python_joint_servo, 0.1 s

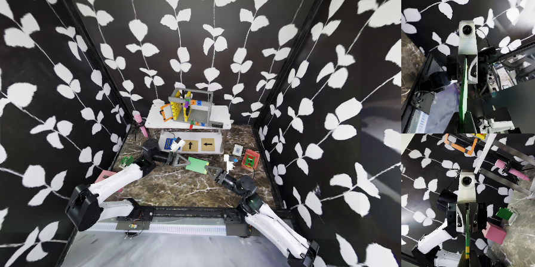R joints 43 23 22 9 -17 68, 157 -95 311, 51 85 14, 40 -9 -91, 3. L joints -34 72 46 21 69 -61, 180 1 311, -21 -98 -2, -41 7 91, 4. Camera -125 -57 908, 64 0 -77, 2 -100 2
right.servo_j([0.747, 0.401, 0.384, 0.159, -0.290, 1.192])
right.gripper.move(0.003)
left.servo_j([-0.596, 1.250, 0.811, 0.370, 1.203, -1.073])
left.gripper.move(0.004)

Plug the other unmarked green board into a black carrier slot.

right.servo_j([0.747, 0.401, 0.384, 0.160, -0.289, 1.190])
right.gripper.move(0.000)
left.servo_j([-0.596, 1.251, 0.803, 0.397, 1.203, -1.093])
left.gripper.move(0.000)
